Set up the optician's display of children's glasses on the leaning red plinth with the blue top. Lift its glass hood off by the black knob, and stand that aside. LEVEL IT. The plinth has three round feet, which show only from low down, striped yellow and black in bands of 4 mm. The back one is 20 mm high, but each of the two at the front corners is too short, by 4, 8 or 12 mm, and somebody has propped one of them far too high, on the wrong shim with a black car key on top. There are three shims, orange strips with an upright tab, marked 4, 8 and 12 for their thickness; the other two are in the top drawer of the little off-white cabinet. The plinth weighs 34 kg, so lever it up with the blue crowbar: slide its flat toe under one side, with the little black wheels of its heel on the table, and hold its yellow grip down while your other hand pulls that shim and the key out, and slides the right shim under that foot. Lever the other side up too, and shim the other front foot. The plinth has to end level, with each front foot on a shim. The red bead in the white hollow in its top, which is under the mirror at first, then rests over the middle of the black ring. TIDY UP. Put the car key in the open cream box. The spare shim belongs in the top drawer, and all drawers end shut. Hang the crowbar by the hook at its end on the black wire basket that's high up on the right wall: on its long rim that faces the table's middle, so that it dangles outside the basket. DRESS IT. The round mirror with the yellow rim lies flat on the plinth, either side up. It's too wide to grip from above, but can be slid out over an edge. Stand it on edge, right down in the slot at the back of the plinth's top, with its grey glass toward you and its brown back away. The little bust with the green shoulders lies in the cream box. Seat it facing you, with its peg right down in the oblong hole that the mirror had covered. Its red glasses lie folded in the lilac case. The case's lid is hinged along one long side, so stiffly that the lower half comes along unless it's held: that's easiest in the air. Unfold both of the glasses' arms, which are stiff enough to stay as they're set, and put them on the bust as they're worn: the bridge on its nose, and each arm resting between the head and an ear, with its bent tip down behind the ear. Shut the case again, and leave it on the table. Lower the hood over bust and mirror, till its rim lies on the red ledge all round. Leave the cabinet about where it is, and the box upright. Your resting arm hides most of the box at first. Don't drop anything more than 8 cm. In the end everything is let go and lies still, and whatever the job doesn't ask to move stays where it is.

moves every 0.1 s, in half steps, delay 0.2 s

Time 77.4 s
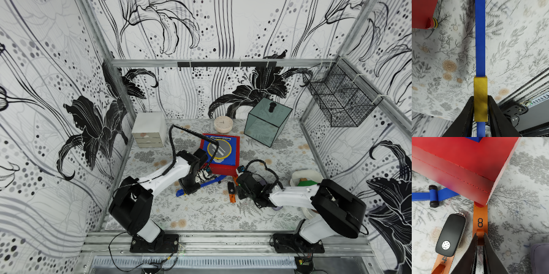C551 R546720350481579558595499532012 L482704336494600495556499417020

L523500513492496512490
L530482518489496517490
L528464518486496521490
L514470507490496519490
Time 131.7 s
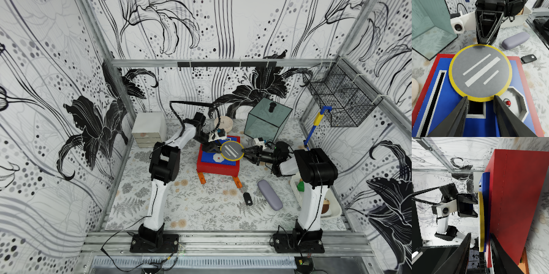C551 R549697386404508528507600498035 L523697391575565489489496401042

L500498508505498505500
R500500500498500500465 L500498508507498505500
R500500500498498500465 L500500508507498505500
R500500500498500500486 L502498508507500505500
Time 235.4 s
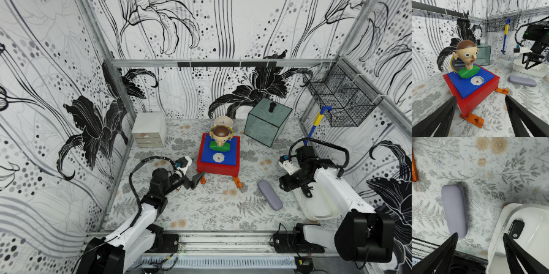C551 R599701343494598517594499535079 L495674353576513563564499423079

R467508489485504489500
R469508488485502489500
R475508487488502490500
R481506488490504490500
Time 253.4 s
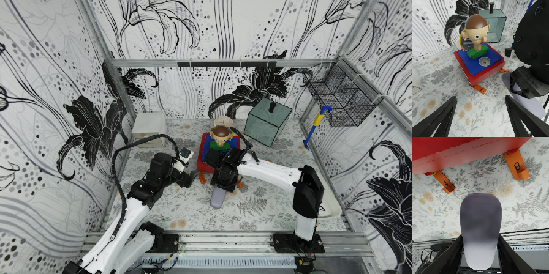C551 R518698334492600498595507471055 L486671349552559562577498436079

R479572496507476492490 L411598439417464542500
R489564504505486497490 L417582438426466538500
R497552505506494499490 L436566442439476529500
R501546504 L454552446450482523500
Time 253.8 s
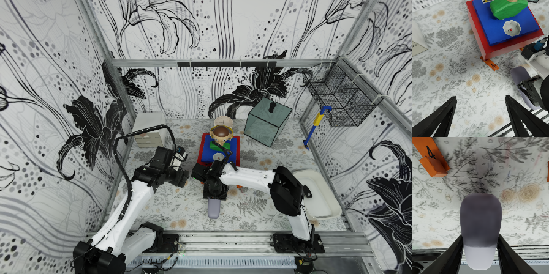C551 R512712330501600497600499491055 L474682348528584547589496454079

R500530502 L473538453464492514500
R500516500 L487526458473496508500
R500508500 L492522461476500503500
R503506497 L496522464478500503500
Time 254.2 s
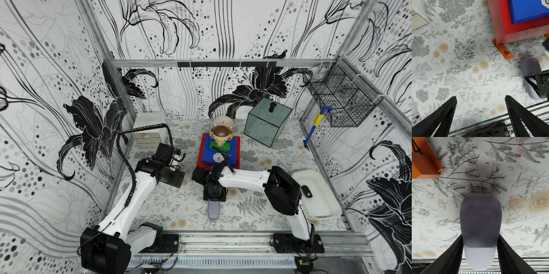C551 R511719331501600498600499493055 L466688345512594533594500466079

R505506497501500496526 L499520465480502502500
R507506496499500496526 L501520467480502502500
R505506497499500496519 L500518471482502502500
R505506497 L501514477486502501500
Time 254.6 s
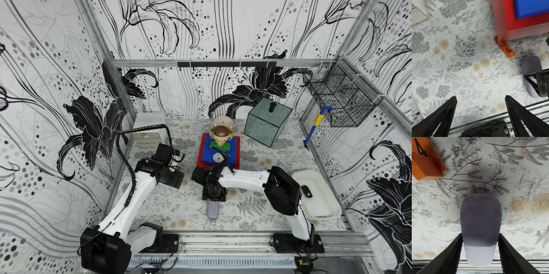C551 R511719331500600500600500493060 L465689344511594531595500468079

R505506497 L501508485492502500500
R505504497 L502504491
R505502497 L503502497
R504500499 L504502499
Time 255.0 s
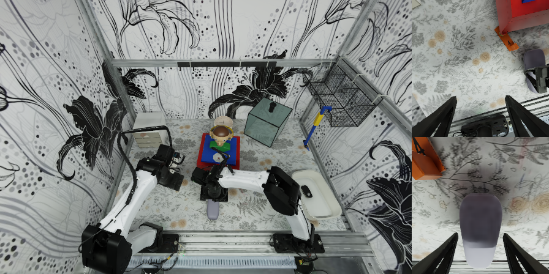C551 R511720331501600500600499493079 L464691341509597524595499468079

hold
hold
hold
hold
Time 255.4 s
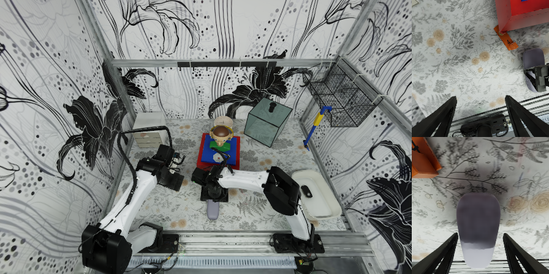C551 R512720330502600499600498493079 L464691341510597524595499468079

hold
R498488500
R498476500
R498442502
R497408505503500505500
R514388516521490514500 L510504498498498500500
R540382522537480521500 L520506496
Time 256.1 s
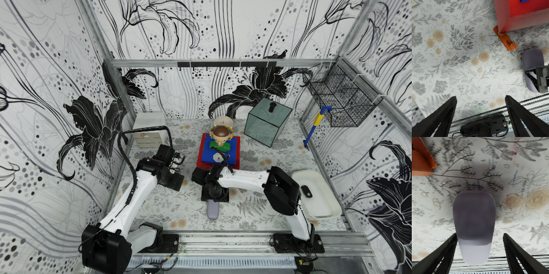C551 R513719330504600498600496493079 L464691341510597524595498468079

R562390530555470527500 L545514490492492502500
R564406541564464531500 L563524489488484503500
R556424551571462536500 L585532486485476505500
R546428560575460537500 L594530488485468505500
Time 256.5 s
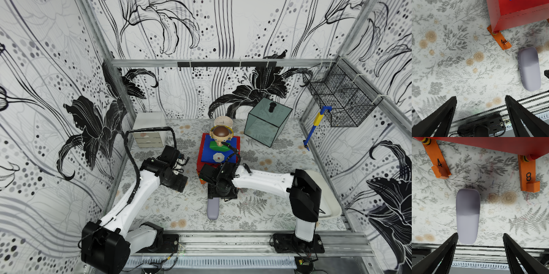C551 R519706330499600509600501500079 L468692340511597523594497465079

R541424567578460541500 L601526493487462505500
R535414570581458542500 L605520496491460504500
R535408568583458544500 L607522495491460504500
R534402564585456543500 L607524493489460504500
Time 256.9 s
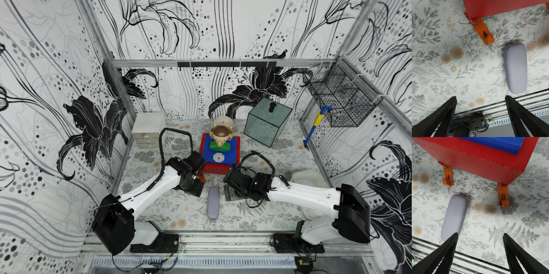C551 R535699334480590538596511524079 L487699334507599510595496470079

R533398558585454541500 L597522496489462504500
R532394553585452541500 L589520493489464504500
R528390547586448541500 L564514492490470502500
R529388539588444538500 L541508493492476502500
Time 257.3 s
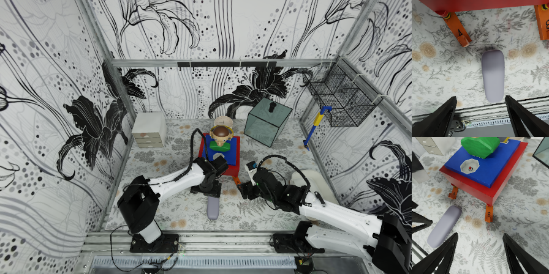C551 R548693342459569560589515543079 L505704333503600504598497483079

R520390528585442535500 L518502496495482503500
R512388516584440531500 L506498499497488503500
R494396501573446525500 L500498500499492504500
R486402493563452519500 L496498499499494504500
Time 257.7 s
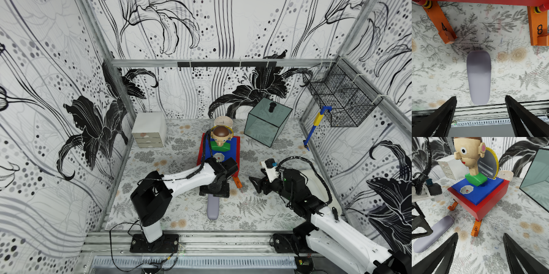C551 R559688349445545570582513556079 L512706332504600501600496491079

R476418485550462512500 L496498499499496504500
R478432484539472508500 L494498501499496504500
R483448485530482506500 L494498501
R490458490524488505500 L494498501
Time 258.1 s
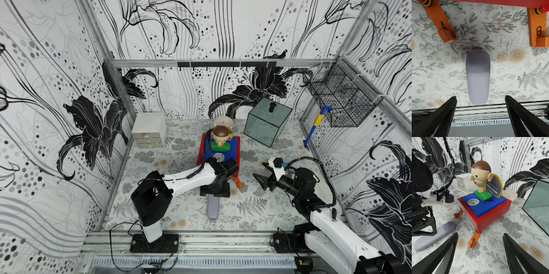C551 R561680352429524566569507572079 L513706332504600501600496494079

R492462491522490506500 L494500499
R494464493521492504500 L496500501
R495468495517494504500
R498474498513496503500
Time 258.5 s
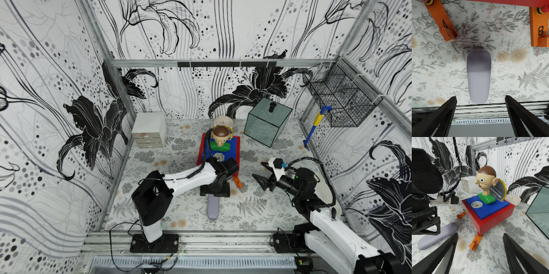C551 R559678351425520564566505575079 L513706332503600500600497495079

R500486500509498502500
R500496502
R500502500
hold
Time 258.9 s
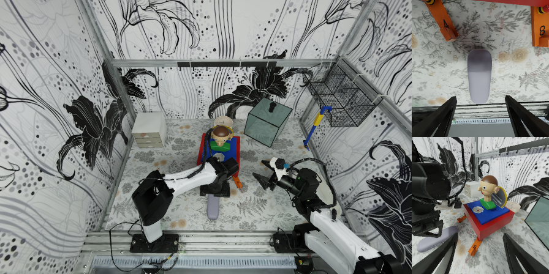C551 R559674350423513563564500577079 L512706332502600500600498495079

R500504502
R500504502
R500504500
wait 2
R502504502
R502504502
R500504502 L500520500
L498538502
L498560502498502500500
L494576501
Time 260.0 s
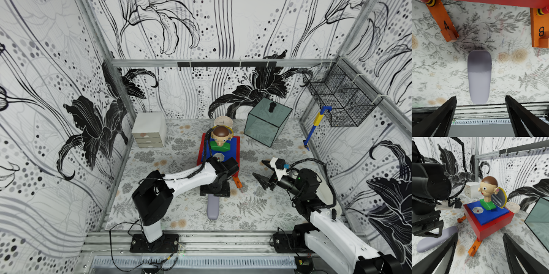C551 R559674350423513563563500577079 L513706332503600501600497495079

L498576502
L502570502500504498500
L505546503501504496500
L505526503501504496500
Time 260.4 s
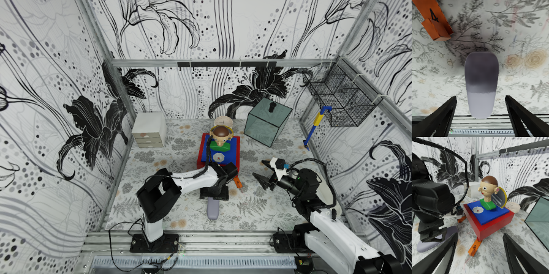C551 R559675350423513563563500577079 L512717332500600499600500495079

L502512502501504496500
L500508500
L495508497
L493508495
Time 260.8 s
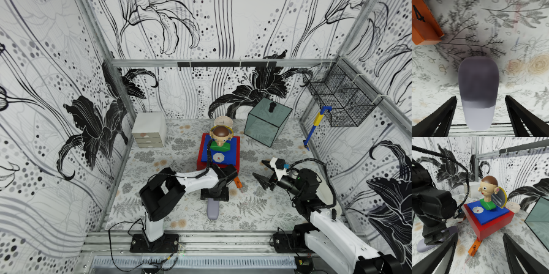C551 R559675350423513563563500577079 L513720332502600500600498495079

L493506495496504501461
L497502497498502500461
L500500498498500498478
L500500498498500500486
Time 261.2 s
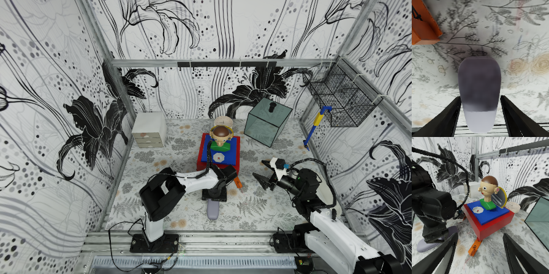C551 R559675350423513563563500577079 L512721332502600500600498493059

L500500498498500500486
L500500498498500500486
R496494499502498500500 L500488498
R489492498504496501500 L500476498
R475480499511490504500 L500442500500498498490
R461468498520484506500 L500406502500496498490
R446454497528480508500 L498374521501474487490
